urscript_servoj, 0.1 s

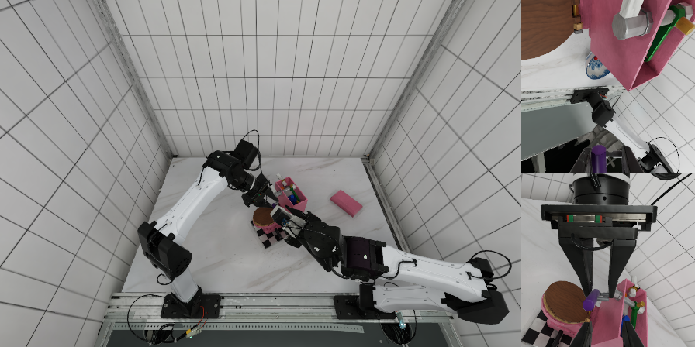R joints 74 63 61 -21 42 -19, 197 -16 326, 82 48 -30, 56 -62 55, 26. L joints -31 98 107 -77 41 -68, 256 19 291, -11 -71 -70, 51 -64 57, 24. Camera -119 57 882, 64 1 -76, 0 -100 0
servoj([1.2997, 1.1038, 1.0595, -0.3682, 0.7323, -0.3321]) # right
rq_move(184) # right
servoj([-0.5497, 1.7124, 1.8682, -1.3396, 0.7126, -1.1926]) # left
rq_move(189) # left

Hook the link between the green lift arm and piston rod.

rq_move(181) # right
servoj([-0.5349, 1.7617, 1.9388, -1.3701, 0.7641, -1.2211]) # left
rq_move(255) # left
